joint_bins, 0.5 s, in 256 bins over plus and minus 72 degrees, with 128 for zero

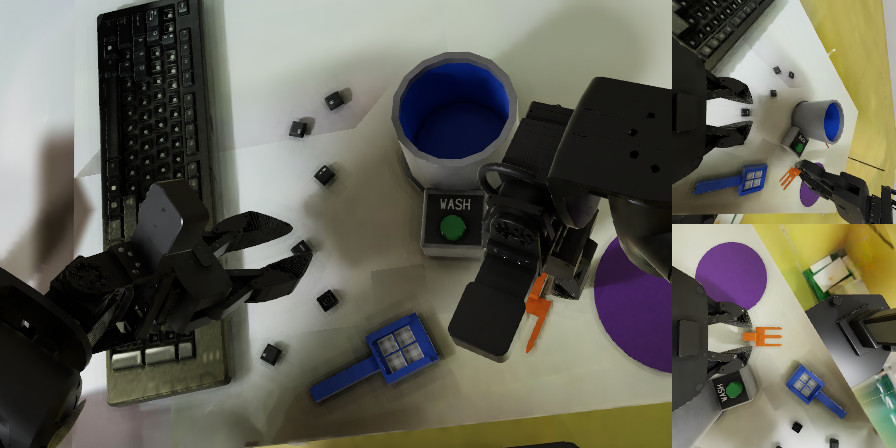R joints -14 -45 36 -95 49 -31 79, 311 -250 16, -7 4 -100, 51 86 0, 35. L joints -3 21 -36 -107 -5 47 -28, 379 -15 32, 36 -59 -73, -85 -52 0, 33. Camera 117 -222 849, 31 18 -93, -9 -97 -22

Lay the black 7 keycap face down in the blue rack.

128 128 128 128 128 128 128 98 129 127 128 136 128 121 129 86
